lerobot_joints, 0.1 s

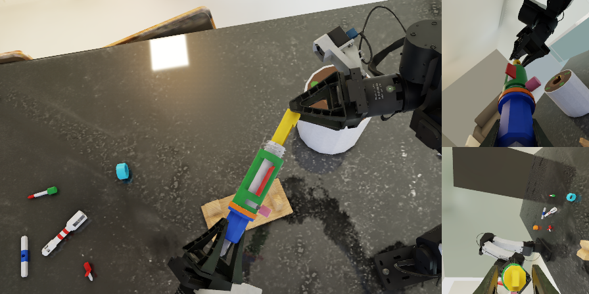R joints 14 64 52 -4 -65 63, 250 -127 335, 17 98 -12, 18 -15 -97, 36. L joints -92 77 21 75 -45 59, 110 16 287, 69 -68 24, -38 -62 -69, 30. Camera 5 8 844, 39 -2 -92, -24 -97 -8
{"right_j1.pos": 13.9, "right_j2.pos": 64.5, "right_j3.pos": 52.4, "right_j4.pos": -4.5, "right_j5.pos": -65.1, "right_j6.pos": 63.2, "right_grip.pos": 39, "left_j1.pos": -91.8, "left_j2.pos": 76.8, "left_j3.pos": 21.4, "left_j4.pos": 75.4, "left_j5.pos": -45.0, "left_j6.pos": 59.4, "left_grip.pos": 32}

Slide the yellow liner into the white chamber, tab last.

{"right_j1.pos": 12.9, "right_j2.pos": 64.4, "right_j3.pos": 52.9, "right_j4.pos": -4.8, "right_j5.pos": -66.6, "right_j6.pos": 62.4, "right_grip.pos": 39, "left_j1.pos": -91.8, "left_j2.pos": 76.8, "left_j3.pos": 21.4, "left_j4.pos": 75.4, "left_j5.pos": -45.0, "left_j6.pos": 59.4, "left_grip.pos": 0}
